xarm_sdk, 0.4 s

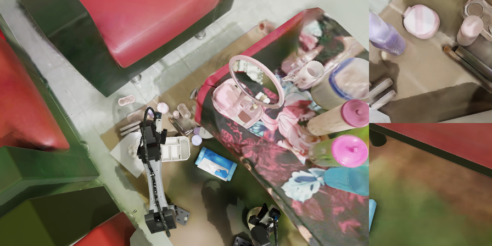R 229 -133 226, 85 1 -53, 1 -100 1, 0. L 343 451 202, 52 19 -83, 27 -96 -5, 55. Camera 214 249 1222, 20 9 -97, 42 -91 0
right.set_servo_cartesian([228.7, -132.8, 226.2, 179.2, -58.2, 1.3])
right.set_gripper_position(0)
left.set_servo_cartesian([343.1, 451.4, 201.8, -176.5, -33.3, 13.6])
left.set_gripper_position(504)

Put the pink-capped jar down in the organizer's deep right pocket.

right.set_servo_cartesian([228.9, -132.8, 226.1, 179.1, -58.2, 1.5])
right.set_gripper_position(2)
left.set_servo_cartesian([438.6, 428.6, 145.5, -179.4, -15.4, 13.6])
left.set_gripper_position(499)
